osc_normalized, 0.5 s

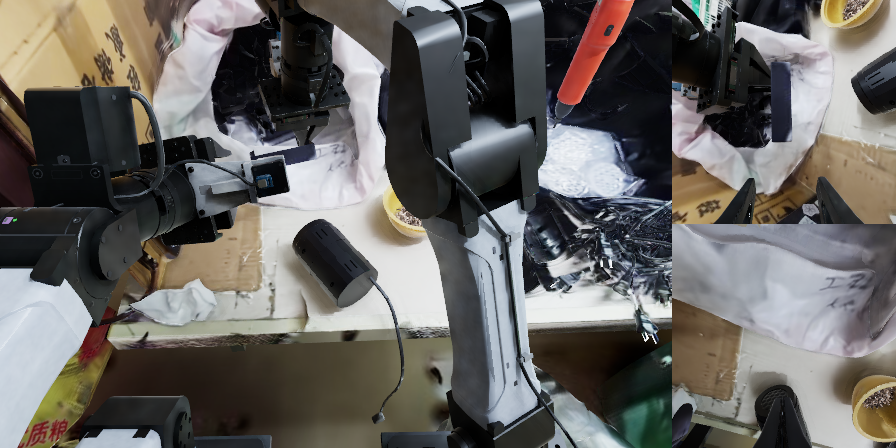R 393 30 147, 11 9 -99, 33 -94 -5, 3. L 271 110 198, 79 -34 -52, -59 -17 -79, 46. Camera -83 -4 552, 62 -2 -78, -2 -100 1

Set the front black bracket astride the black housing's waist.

[0.005, -0.003, 0.001, 0.006, 0.002, 0.004, 1.00, 0.002, 0.002, 0.000, 0.005, -0.003, 0.006, 0.04]
